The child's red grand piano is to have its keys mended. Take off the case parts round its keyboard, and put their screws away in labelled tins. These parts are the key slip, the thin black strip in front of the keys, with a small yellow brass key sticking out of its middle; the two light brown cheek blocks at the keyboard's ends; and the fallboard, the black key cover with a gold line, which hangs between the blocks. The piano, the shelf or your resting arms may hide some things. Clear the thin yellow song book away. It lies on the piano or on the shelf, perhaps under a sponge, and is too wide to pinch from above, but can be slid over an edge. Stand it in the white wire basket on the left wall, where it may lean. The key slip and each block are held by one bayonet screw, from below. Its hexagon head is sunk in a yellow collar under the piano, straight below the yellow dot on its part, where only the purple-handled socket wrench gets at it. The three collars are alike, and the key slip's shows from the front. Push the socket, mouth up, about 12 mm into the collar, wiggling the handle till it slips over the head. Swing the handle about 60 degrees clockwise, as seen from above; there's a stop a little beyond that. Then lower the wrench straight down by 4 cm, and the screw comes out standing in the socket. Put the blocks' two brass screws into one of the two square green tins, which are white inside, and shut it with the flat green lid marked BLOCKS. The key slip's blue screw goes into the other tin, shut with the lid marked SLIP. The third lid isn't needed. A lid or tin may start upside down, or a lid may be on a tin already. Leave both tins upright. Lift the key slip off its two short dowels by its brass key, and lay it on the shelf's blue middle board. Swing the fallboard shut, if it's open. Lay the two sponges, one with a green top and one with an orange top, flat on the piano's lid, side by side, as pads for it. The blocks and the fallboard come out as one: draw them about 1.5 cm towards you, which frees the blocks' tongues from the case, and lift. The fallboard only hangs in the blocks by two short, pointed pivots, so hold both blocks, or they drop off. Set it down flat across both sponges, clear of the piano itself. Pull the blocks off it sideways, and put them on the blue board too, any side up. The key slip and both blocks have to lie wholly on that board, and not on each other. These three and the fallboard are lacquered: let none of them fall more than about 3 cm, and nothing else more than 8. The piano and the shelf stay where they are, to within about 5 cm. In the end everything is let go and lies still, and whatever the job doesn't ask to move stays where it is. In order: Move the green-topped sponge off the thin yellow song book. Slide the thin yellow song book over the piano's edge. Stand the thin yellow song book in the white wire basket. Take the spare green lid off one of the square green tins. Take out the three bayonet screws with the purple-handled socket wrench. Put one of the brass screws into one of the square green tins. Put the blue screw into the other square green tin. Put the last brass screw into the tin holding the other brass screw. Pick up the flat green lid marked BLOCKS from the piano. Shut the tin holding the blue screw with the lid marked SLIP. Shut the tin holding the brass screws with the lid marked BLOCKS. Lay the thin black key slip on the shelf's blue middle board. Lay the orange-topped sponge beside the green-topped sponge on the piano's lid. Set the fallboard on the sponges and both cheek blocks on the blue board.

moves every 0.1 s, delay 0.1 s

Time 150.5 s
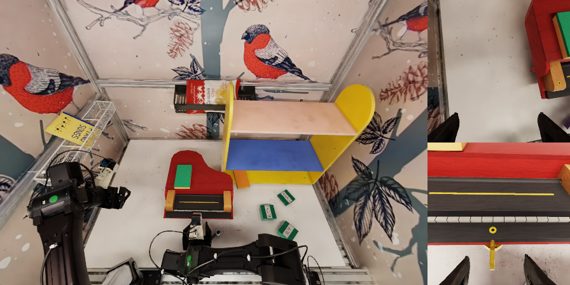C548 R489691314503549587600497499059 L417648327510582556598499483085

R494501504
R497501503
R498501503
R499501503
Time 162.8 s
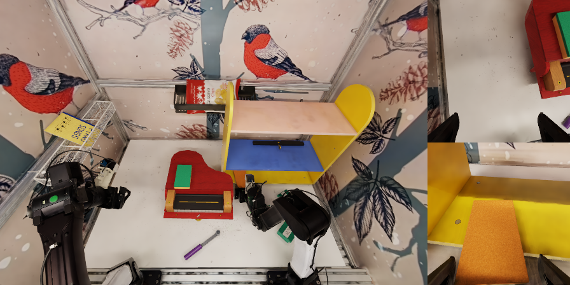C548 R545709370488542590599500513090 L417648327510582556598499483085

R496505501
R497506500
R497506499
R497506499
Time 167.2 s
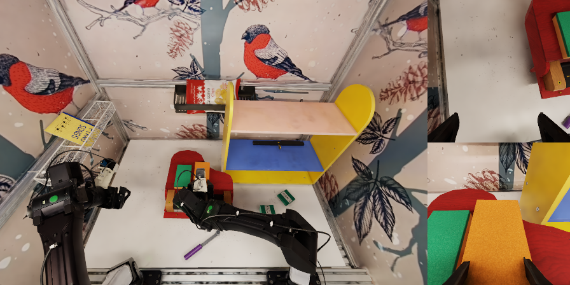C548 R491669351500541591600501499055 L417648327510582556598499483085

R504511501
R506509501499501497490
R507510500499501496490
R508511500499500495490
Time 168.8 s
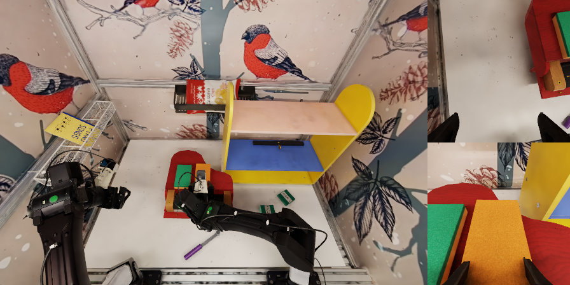C548 R492672351501541591600499499054 L417648327510582556598499483085

R500500500500500500528 L526513494508497499471
R500500500500500500524 L543519492516495499485
L548517494523490499500
R499481491500499501500 L549515500528485497500
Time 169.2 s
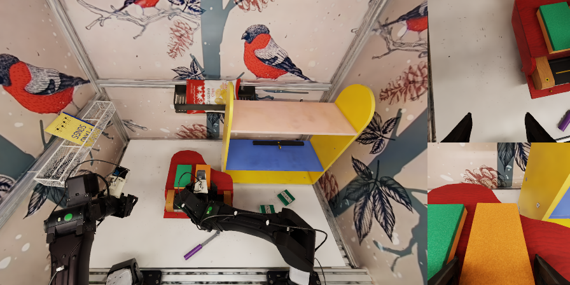C548 R492672351501541591600499499081 L426653324513580559598499479057

R498463483500499502500 L546511507531479495500
R510458471500499502475 L541511514532474494500
R520452460501500503475 L537510517533469493500
R542462452501501504486 L516506529531466490500
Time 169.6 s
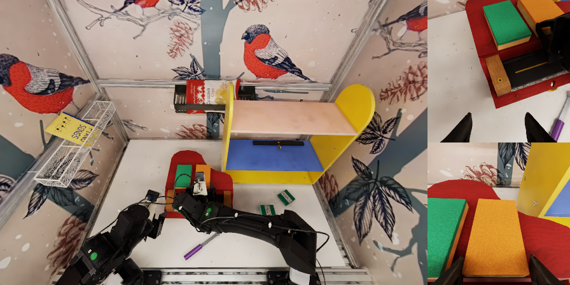C548 R492671348502543590600495500070 L452665317521566572594505468057

R559477449501502503500 L502505538527468488500
R568493449 L489494534521474488500
R567496451 L492483522516483489500
R549509474502503503500 L495479513512490492500
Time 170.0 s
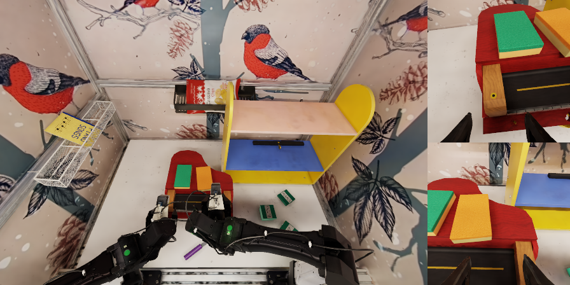C548 R508663330500542591600496502057 L459673323506549587599505490057

R534523497502504504500 L494486508508492495500
R517521508502504503500 L493491506506494498500
R504508508502502505500 L493494504505494499500
R494492504502500507500 L493496503503495500500
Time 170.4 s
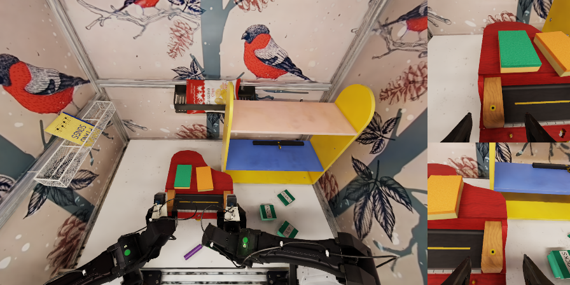C548 R520671325504542591600493499057 L459670325505543590600500494057

R495492502502500506500 L495499501501497500500
R497493501501500504500 L497501501
R498494501501500503500
R499495501
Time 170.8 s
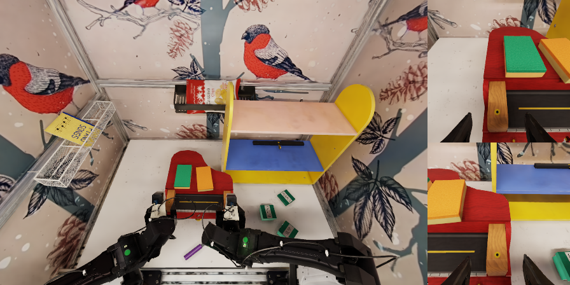C548 R519670326502541591600497499057 L457669326501541591600499499056

R500495501
R500496500
R501496500
R501497500
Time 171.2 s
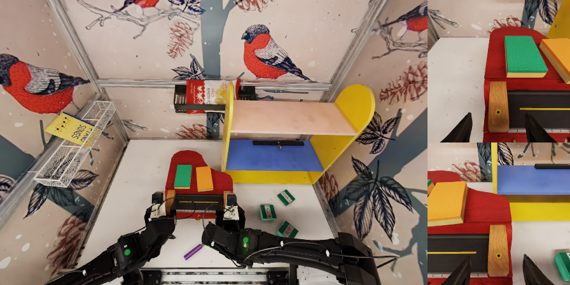C548 R519670326501541591600499499057 L457669326501541591600499499056

hold
hold
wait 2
R500513507499500499500 L501510507
R499527514499499498500 L501520514500499500500
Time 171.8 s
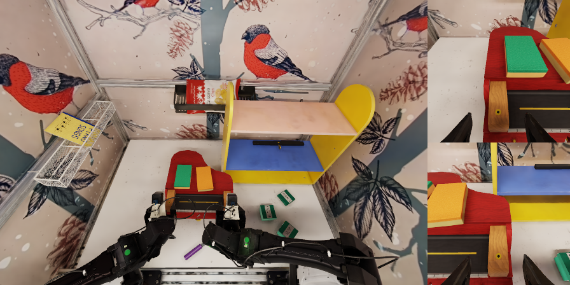C548 R519669326501540591600499499057 L457669327501541591600499499056

R499536518499498498500 L502527519
R495541518498497498500 L507526521
R490531514498496501500 L509516519503502498500
R488520512499496504500 L509507517505502497500
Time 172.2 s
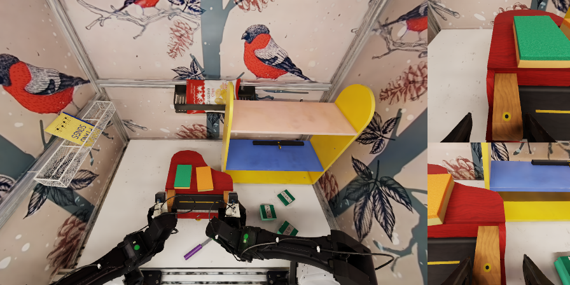C548 R522678332505540592600496496057 L455680331496544590600503503056

R489511507499496504500 L509498512505503496500
R490509503499496503500 L506498507503503498500
R491510500498496501500 L505497503501503499500
R493512498498497500500 L505497502
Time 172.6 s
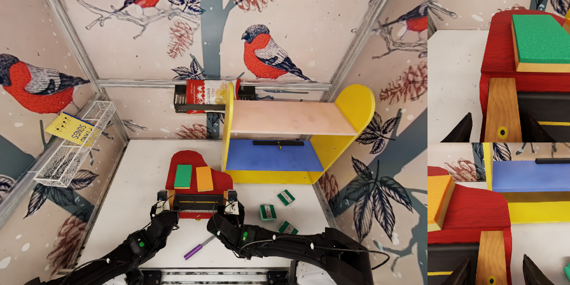C548 R521678334503539592600500497057 L456682334498542591600501502056

R495513498497497499500 L504498501
R495513498497497499500 L503497501
R496511498497497499500 L503498501
R497506499 L502498501
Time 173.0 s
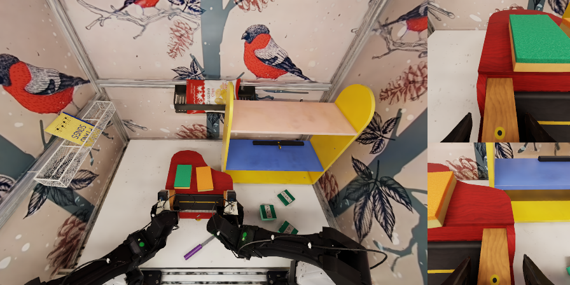C548 R520680334502540592600499499057 L457682334499542591600501500056

R498502499 L501498501
L501498501
L501498501
L500498501
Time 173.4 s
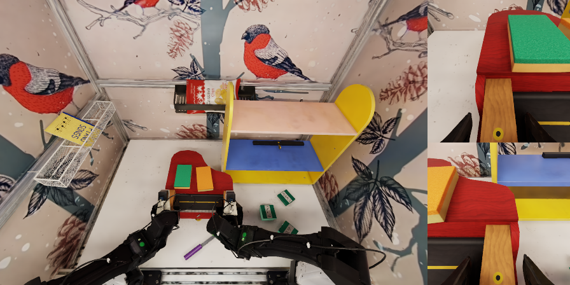C548 R519681334500541591600499500057 L457682334500542591600501500056

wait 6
L501498500
L501498500
hold
L501498500
hold
R500500500501501500460 L501499500501499500460
R500500500501501500460 L500499500501499500460
R501500500501501500462 L499500500501499500463
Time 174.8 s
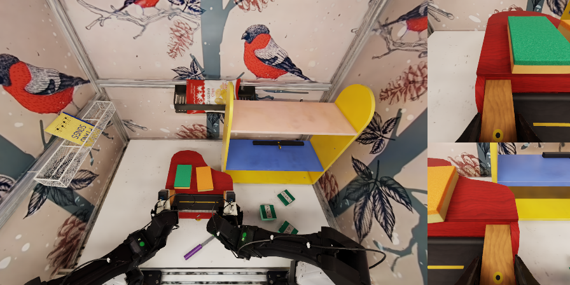C548 R519682334500541591600499500035 L457682335500542591600501500034

R501500501500501500470 L499500500500499500470
R501500501500501500470 L499500500500499500470
R501500501500501500470 L499500500500499500470
R484496497499496507490 L515495500501506494490
R467491494498491515490 L531489500502513489490
R471492487498492513490 L527490492501511489490
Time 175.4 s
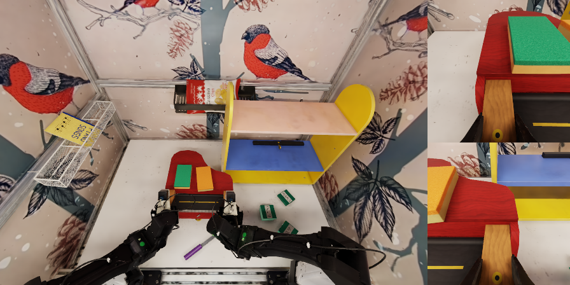C548 R519681334500541591600499500031 L457682335500542591600501500031

R473493480498492512490 L522490486501508490490
R475491477498493511490 L521491482500508490490
R477488477498494512490 L521493482499508490490
R476483478498495514490 L521491483500508489490
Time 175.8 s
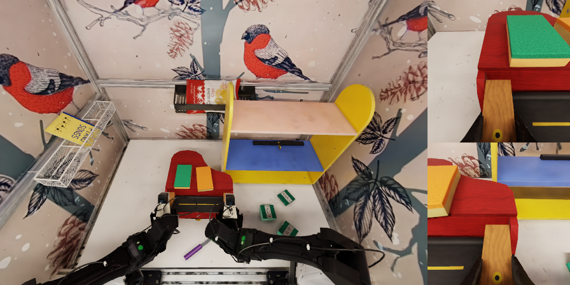C548 R519681331501539592600498500031 L457681331499541591600502500031

R475478477497495516490 L521489483500508488490
R475472478497495517490 L521480484500507486490
R474466479497495519490 L522473485500507484490
R476457483498496519490 L521465488500506485490
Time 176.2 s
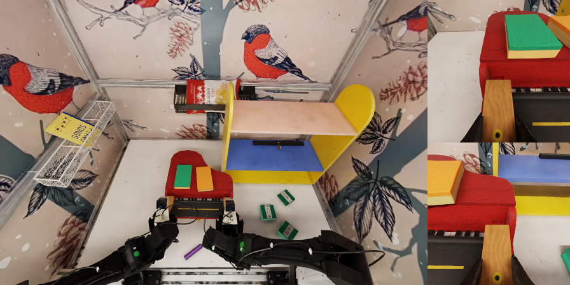C548 R519681326501540592600497500031 L457679326500541591600502499031

R477451486499496519490 L520462491500506485490
R477447489499496518490 L519460494500506486490
R478446491498496518490 L519460495499506486490
R479446492498496517490 L520463496498507489490
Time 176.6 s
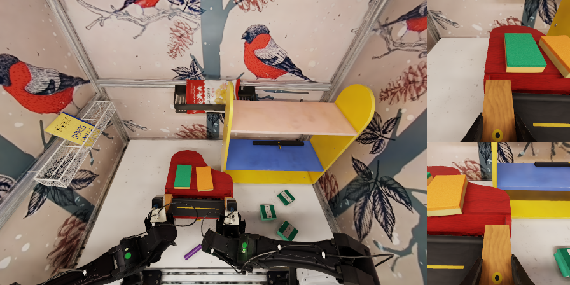C548 R519673323501539592600498500031 L457670324500539592600500500031

R480446492498495516490 L521467497496507491490
R481447491498495516490 L522469497496508492490
R482447491498495516490 L521470497496508492490
R482458491498495515490 L521480496496509491490
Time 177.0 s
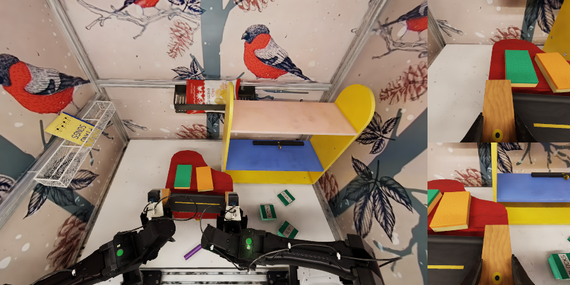C548 R519660323501539592600498499031 L457657324499538592600499501031

R481470492498495515490 L521490496496508491490
R481480492498495515490 L521500497496508491490
R481484492498495514490 L522502497496508492490
R481483492498495515490 L521501497497508491490
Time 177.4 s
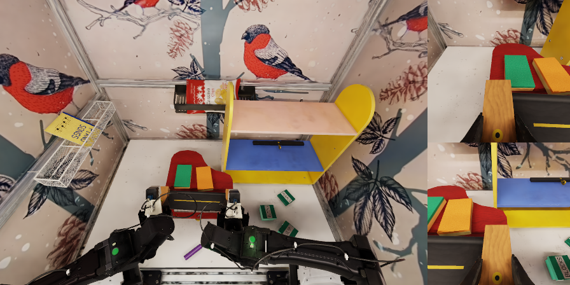C548 R519655323501539592600499499031 L457653324499539592600500501031

R481483493498495515490 L521500498497508491490
R481483493498495515490 L521499498497508490490
R481483493498495515490 L521499498497508490490
R473492507496494514490 L521502512498510490490
R466501522495492513490 L521505527499512490490
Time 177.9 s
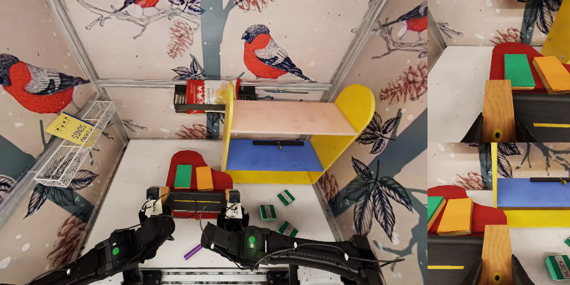C548 R519655323501539592600499500031 L457653324500540592600500500031

R461497535496491514490 L520503539500513490490
R458492539498490513490 L521501543501515493490
R458481540501489513490 L524494544503516494490
R456471541503489514490 L524488545505517494490
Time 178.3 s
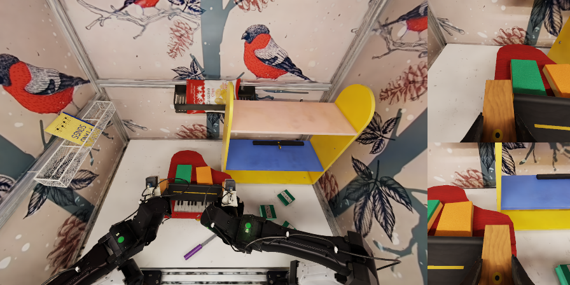C548 R516659333501543590600501499031 L454655333498542591600498504031

R455466542505488515490 L524480546507517493490
R453464542506488516490 L524471547509517492490
R455469538506488516490 L526467545511517490490
R455472535505487516490 L527470543512517490490
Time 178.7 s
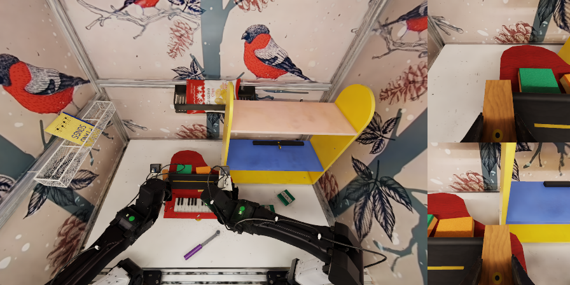C548 R513659348501544590600498499031 L451659349496546589600502503031

R459484523504487515490 L528491528509517491490
R463495512503487514490 L529507516506517492490
R464498502503487514490 L530510507506516492490
R465501498503488515490 L530513503505516492490
